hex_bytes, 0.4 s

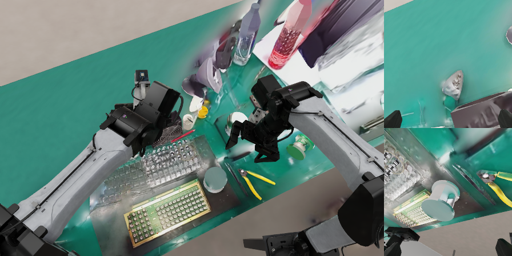R 147 665 227, -39 89 -22, 89 31 -32, 95. L -140 601 332, -27 71 65, 96 20 18, 94. Camera 817, 0 91 42, 100 0 0

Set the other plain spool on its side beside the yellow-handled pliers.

7D376999A7876D59280007F25957C77F17097FD000
